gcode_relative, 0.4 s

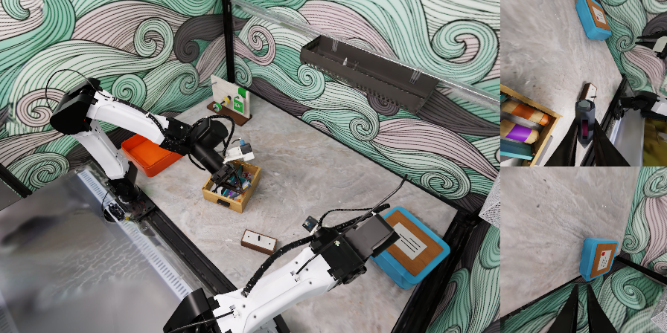R 262 -351 184, 58 1 -81, 81 -1 58, 13. L 225 -7 143, 16 -79 -60, -52 -58 63, 22. Camera -96 -360 821, 46 44 -77, 69 -72 0

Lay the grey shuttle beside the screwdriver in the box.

T1 G91 G1 X14.8 Y-31.8 Z-13.7 A9.2 B-0.1 C-12.9 S10.5
T2 G91 G1 X3.1 Y29.7 Z-8.7 A8.3 B6.1 C11.9 S11.2
